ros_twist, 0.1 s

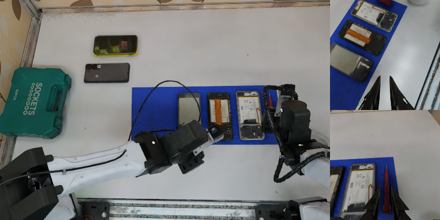R 316 -285 40, 74 -4 -67, -5 -100 0, 24. L 179 -47 73, 23 -47 -85, -89 -45 1, 21. Camera -1 -5 847, 36 7 -93, 2 -100 -6

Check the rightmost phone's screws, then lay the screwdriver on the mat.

right_twist: {linear: {x: -0.005, y: 0.001, z: 0.058}, angular: {x: 0.00, y: 0.08, z: 0.02}}
right_gripper: {position: 0.023}
left_twist: {linear: {x: 0.000, y: 0.000, z: 0.000}, angular: {x: 0.00, y: 0.00, z: 0.00}}
left_gripper: {position: 0.020}
